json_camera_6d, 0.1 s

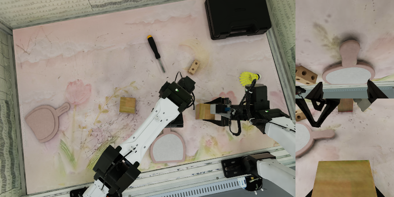R 228 53 776, -86 2 51, 7 -99 15, 59. L 69 101 758, 1 48 88, 100 -5 1, 60. Camera 832, 0 -15 -99
{"right": {"position": [0.228, 0.053, 0.776], "rotation": [-0.502, -0.162, -0.849, 0.067, -0.987, 0.148], "gripper": 0.059}, "left": {"position": [0.069, 0.101, 0.758], "rotation": [-0.049, -0.878, 0.477, 0.999, -0.048, 0.015], "gripper": 0.060}}

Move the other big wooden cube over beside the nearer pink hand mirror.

{"right": {"position": [0.229, 0.052, 0.777], "rotation": [-0.507, -0.162, -0.847, 0.067, -0.987, 0.148], "gripper": 0.019}, "left": {"position": [0.070, 0.100, 0.760], "rotation": [-0.048, -0.879, 0.474, 0.999, -0.047, 0.013], "gripper": 0.060}}
